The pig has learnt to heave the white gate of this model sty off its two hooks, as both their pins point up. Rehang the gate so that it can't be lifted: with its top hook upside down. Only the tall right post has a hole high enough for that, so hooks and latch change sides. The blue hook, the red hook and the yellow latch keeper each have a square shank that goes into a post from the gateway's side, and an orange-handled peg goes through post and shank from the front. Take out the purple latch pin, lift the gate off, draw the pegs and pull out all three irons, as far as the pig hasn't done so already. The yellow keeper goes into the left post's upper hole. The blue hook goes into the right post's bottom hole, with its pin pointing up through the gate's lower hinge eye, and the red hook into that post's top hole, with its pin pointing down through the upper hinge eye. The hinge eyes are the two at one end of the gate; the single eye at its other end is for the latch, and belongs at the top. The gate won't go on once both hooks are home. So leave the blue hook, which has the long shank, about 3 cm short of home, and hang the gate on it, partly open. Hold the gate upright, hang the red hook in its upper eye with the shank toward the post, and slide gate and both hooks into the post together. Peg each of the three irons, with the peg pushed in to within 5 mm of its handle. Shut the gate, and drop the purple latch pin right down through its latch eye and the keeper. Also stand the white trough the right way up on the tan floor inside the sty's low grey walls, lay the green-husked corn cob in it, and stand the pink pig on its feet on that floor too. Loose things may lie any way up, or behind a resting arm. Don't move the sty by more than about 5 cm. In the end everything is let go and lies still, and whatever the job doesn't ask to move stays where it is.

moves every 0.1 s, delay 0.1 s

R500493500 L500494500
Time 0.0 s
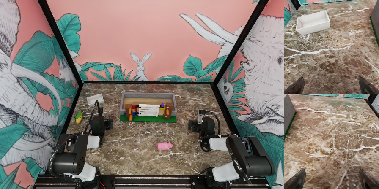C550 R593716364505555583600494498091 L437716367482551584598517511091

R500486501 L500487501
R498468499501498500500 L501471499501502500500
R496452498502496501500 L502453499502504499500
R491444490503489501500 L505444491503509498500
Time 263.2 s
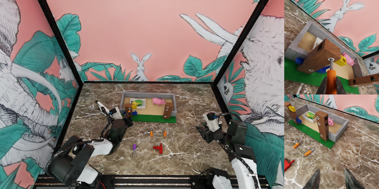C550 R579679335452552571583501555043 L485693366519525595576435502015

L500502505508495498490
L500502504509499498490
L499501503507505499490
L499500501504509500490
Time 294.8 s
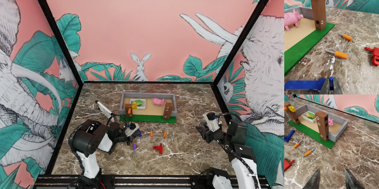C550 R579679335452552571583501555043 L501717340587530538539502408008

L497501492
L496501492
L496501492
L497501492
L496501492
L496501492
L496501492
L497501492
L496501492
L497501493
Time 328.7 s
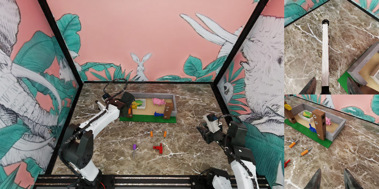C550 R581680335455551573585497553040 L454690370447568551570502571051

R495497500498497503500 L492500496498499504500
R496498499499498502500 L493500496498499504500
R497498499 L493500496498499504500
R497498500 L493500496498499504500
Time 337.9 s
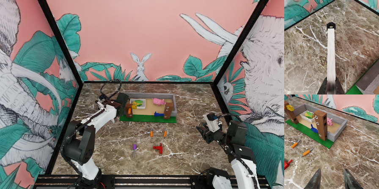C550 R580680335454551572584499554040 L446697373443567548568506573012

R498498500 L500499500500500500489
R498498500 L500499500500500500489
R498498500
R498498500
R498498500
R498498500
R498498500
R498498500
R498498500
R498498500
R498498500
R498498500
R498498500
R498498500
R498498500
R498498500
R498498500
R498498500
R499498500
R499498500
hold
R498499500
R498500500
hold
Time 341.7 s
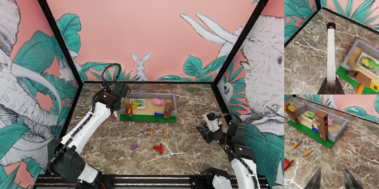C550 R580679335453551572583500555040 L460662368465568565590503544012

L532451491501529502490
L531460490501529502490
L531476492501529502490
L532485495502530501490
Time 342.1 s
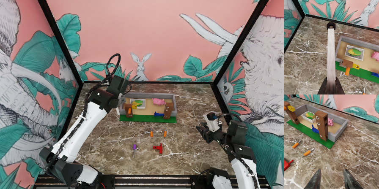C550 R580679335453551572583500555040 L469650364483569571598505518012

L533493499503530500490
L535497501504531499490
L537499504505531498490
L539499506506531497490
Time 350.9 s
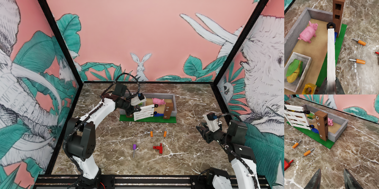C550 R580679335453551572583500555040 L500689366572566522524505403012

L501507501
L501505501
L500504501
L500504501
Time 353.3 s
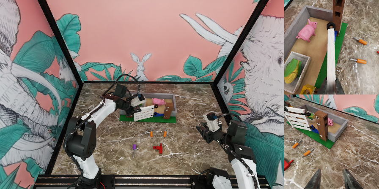C550 R580679335453551572583500555040 L501691366572566522524505403012

R498501499500498499518
R496502498500496497518
R491505495501491492510
R487507493503486488500
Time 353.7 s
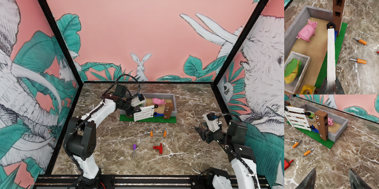C550 R579680334452552570582499557057 L501691366572566522524505403012

R484508492504482484500
R485510491505481482500
R485511491505480481500
R486512490506480480500
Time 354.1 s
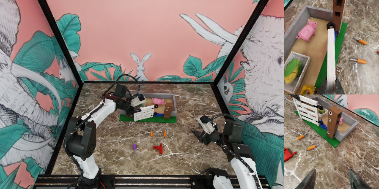C550 R573683332446557562569487572057 L501691366572566522524505403012

R486511491506480480500
R486511491506481479500
R487511491506481479500
R488512491506481479500
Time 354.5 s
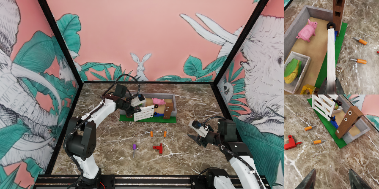C550 R568686329444563553548472583057 L501691366572566522524505403012

R490513492506482479500
R489513492506481479500
R489513492506481479500
R490512492506482479500
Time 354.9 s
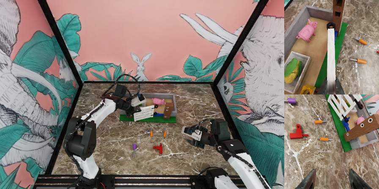C550 R563689326445571544523462589057 L501691366572566522524505403012

R490512492506482479500
R491512493506482479500
R491512493506482479500
R492512494506482479500
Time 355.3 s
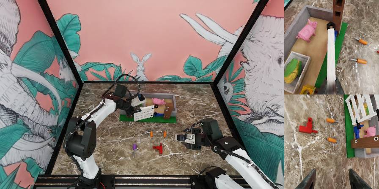C550 R558692323450579536497456590057 L501691366572566522524505403012

R492511493507482480500
R492511494507482480500
R492511493507482480500
R492511494507482480500
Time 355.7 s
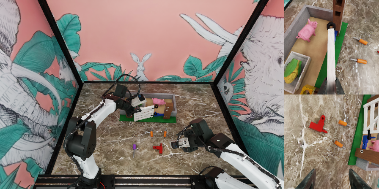C550 R553696321458586530470456585057 L501691366572566522524505403012

R492511494507482479500
R493511494507482479500
R493511495507481479500
R494511495507481479500
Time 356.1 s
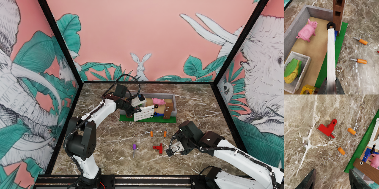C550 R548699319468591526446459574057 L501691366572566522524505403012

R494511494507481479500
R493511494507481479500
R494511494507481479500
R495511494507480479500
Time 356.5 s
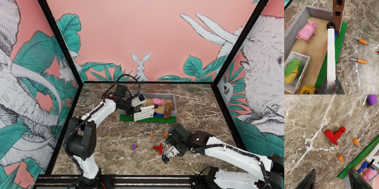C550 R543702317478594525426467559057 L501691366572566522524505403012

R495511494507480479500
R495510494507480479500
R496510494507480478500
R497510494507479478500
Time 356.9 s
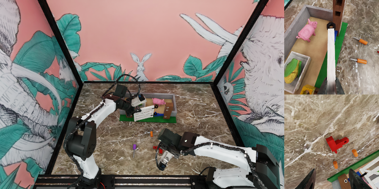C550 R537704315489596527411478541057 L501691366572566522524505403012

R497511494507480478500
R499512495507480478500
R503509497506485483500
R507509500505489485500
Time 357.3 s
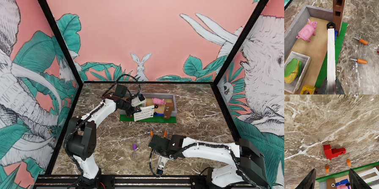C550 R531707313497596530403490523057 L501691366572566522524505403012

R509508501504491487500
R508510501504492488500
R507510501504492488500
R508510502503493490500
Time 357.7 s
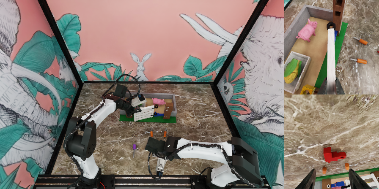C550 R531710313502595531401496517057 L501691366572566522524505403012

R508510503503494492500
R508509504503495493500
R510508503503497493500
R512508502502497492500
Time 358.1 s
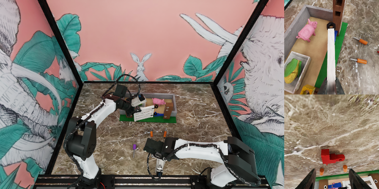C550 R529711314501595533401496514057 L501691366572566522524505403012

R514507501502498492500
R514506500501498492500
R514506500501498492500
R515506500501498492500
R515506500501498492500
R514506500501498492500
R515506500501498492500
R515506500501498492500
R515506500501498492500
R514506500501498492500
R515506500501498492500
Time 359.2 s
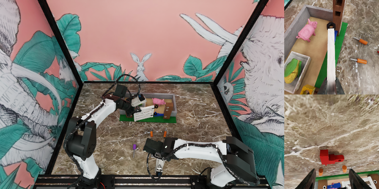C550 R529711314501594533401497513057 L501691366572566522524505403012

R514505500501499493500
R514505500501499493500
R514505500501499493500
R514505499501499493500
R514505499501499494500
R514505499501499494500
R513505499500499494500
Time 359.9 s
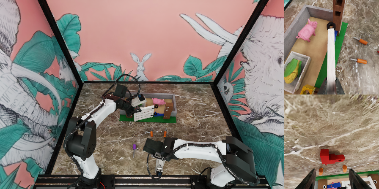C550 R529711314502594533401498513057 L501691366572566522524505403012

R513505499501499494500
R512504499501499494500
R512504499501499494500
R512504499501499494500
R512504499500499494500
R512506499500499494500
R512507499500499494500
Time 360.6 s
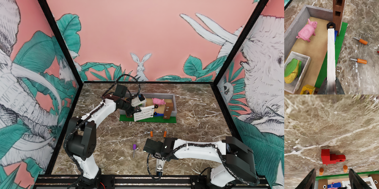C550 R529711314503594534401498512057 L501691366572566522524505403012

R511510500500499494500
R511512501500499494500
R510512501500499494500
R509512502500499495500
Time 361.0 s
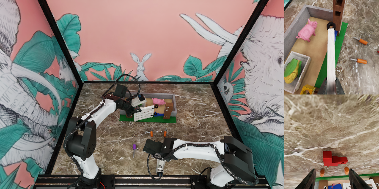C550 R530713314505594533401501512057 L501691366572566522524505403012

R508512503500499496500
R508511503500500496500
R508511503500500496500
R508511503500500496500
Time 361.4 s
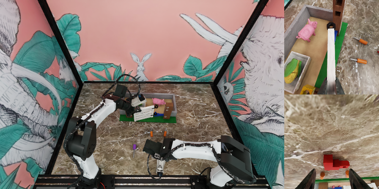C550 R530716314506594533401502512057 L501691366572566522524505403012

R508511503500499497500
R508512504500499497500
R508512504500499497500
R507511503500500497500
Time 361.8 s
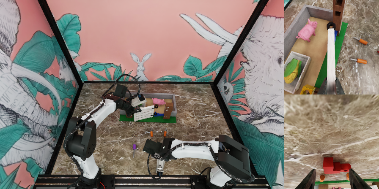C550 R531718316506594533401502512057 L501691366572566522524505403012

R507511503500500497500
R507512503500500497500
R508511503500500497500
R508510502500499497500
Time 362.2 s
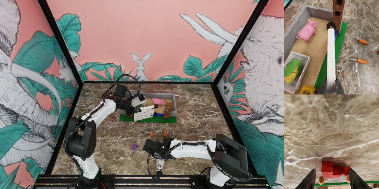C550 R531720316506594533401502512057 L501691366572566522524505403012

R508508502500499497500
R507507501500499497500
R508506501500500496500
R508506500500500496500
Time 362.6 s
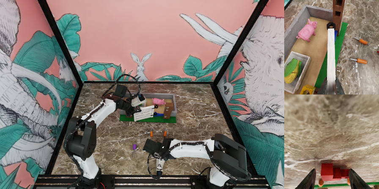C550 R530721317505594533401502511057 L501691366572566522524505403012

R508505500500500496500
R508504500500500497500
R508504500500500497500
R508504500500500497500
R508504500500500497500
R509504500500500497500
R509504500500500496500
R509504500500500496500
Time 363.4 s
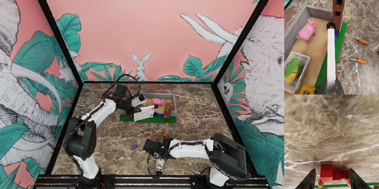C550 R531721317506594534401502512057 L501691366572566522524505403012

R509504500500500496500
R509504500500500496500
R509504500500500496500
R508503500500500496500
R508503500500500497500
R507503499
R507502499
R505501500
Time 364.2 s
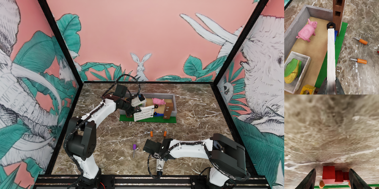C550 R532722317507594533401503512057 L501691366572566522524505403012

R504500500
R504500500
R504500500
R504500500
R504500500
R504500500
R504500500
R503500500
R503500500
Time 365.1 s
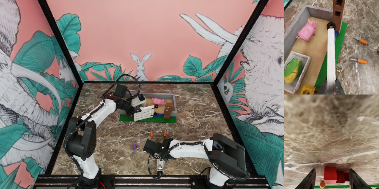C550 R532722317507594534401504511057 L501691366572566522524505403012

R502500499
R502500499
R502500499499500499460
R502500499499500499460
R501500499499500499461
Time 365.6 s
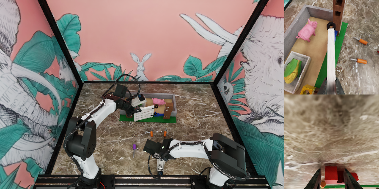C550 R532722317508594534401504512019 L501691366572566522524505403012

R501500499499500500482
R501500499499500500483
R500500499499500500483
R500500499499500500483
R500500499
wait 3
R500495499
R500489499
R500478500499501501490
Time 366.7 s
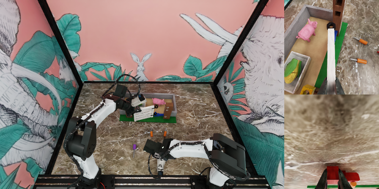C550 R533722317509594534401505512018 L501691366572566522524505403012

R498467501500502503490
R493461506501507510490
R490461509502511515490
R491468512502516518490
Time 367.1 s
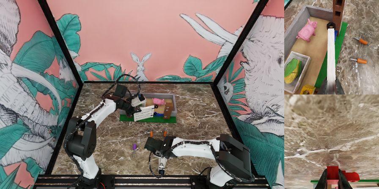C550 R534714318507594533401502516018 L501691366572566522524505403012

R490474513502518520490
R488476514502520522490
R486476515503521524490
R485477515504521525490
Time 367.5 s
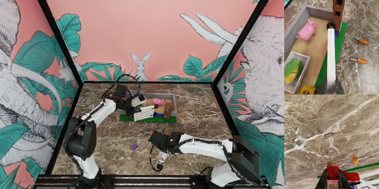C550 R535709321499594533407488534018 L501691366572566522524505403012

R485478516504521525490
R484478516504521526490
R484477518504522527490
R483475518504522527490
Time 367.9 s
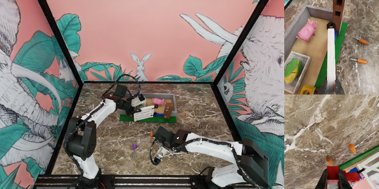C550 R535705325490592537419471551018 L501691366572566522524505403012

R482474519504522528490
R482473519505521528490
R482472519505522529490
R482471520505522529490
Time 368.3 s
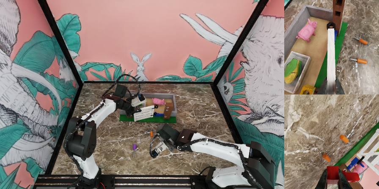C550 R535702328482589542438456565018 L501691366572566522524505403012

R481469521506522530490
R481468522506522530490
R482467522506522530490
R482465523507523531490
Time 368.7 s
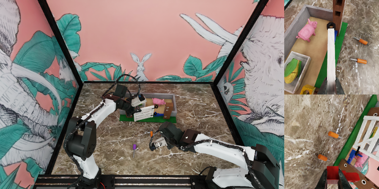C550 R533699331474584548461446575018 L501691366572566522524505403012

R483464524507523531490
R484463525508523531490
R485462526508524531490
R485461525509524531490
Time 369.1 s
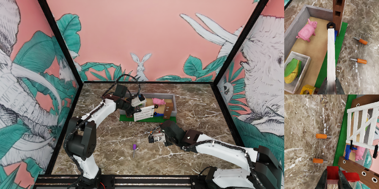C550 R532696335470578555488440579018 L501691366572566522524505403012

R486459525509524532490
R487458525509524532490
R487457525509524533490
R487456525510524533490
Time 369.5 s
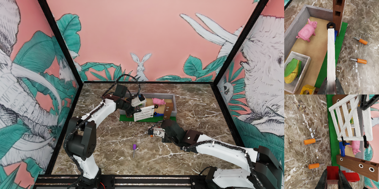C550 R531692339469571564516438577018 L501691366572566522524505403012

R487456525510524533490
R487456525510525533490
R487456525510525533490
R486456525510524533490
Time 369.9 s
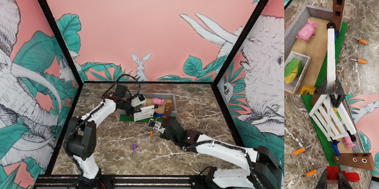C550 R531688344472563573543441568018 L501691366572566522524505403012

R484452525510524533490
R483448525511524535490
R483446525512524535490
R484448523512524535490
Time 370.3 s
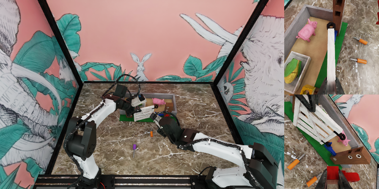C550 R530685348478557579564447556018 L501691366572566522524505403012

R486450522512524534490
R486450522512524535490
R487450521512524535490
R488451521512524535490
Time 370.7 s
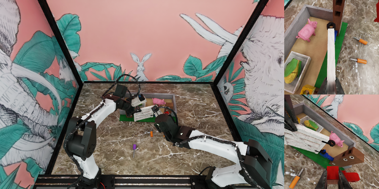C550 R528679354487549586585461535018 L501691366572566522524505403012

R489452520511524534490
R490455519510523532490
R492459519510522530490
R494465523509519526490
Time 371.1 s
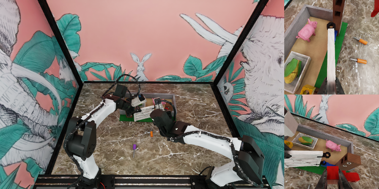C550 R525672359495543590597480515018 L501691366572566522524505403012

R495471528509516523490
R496475531508511518490
R498478531508508515490
R496477528509505513490
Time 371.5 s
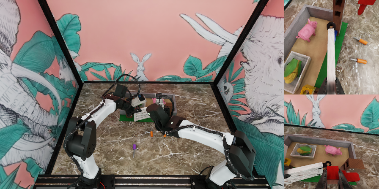C550 R526672367502542591599488503018 L501691366572566522524505403012

R491474522509503513490
R487474519509501513490
R486474517509500513490
R487477516509500513490
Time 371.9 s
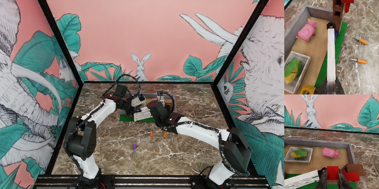C550 R527673371504542591599489500018 L501691366572566522524505403012

R487478516509500512490
R487477515509499512490
R487478512509499511490
R487479510509499511490
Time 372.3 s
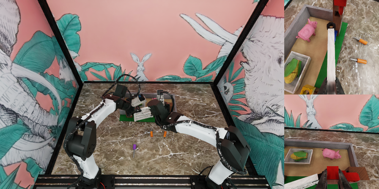C550 R527674373504542591600491500018 L501691366572566522524505403012

R488479509509500511490
R488481508508500510490
R490481507508500509490
R490481507508500509490
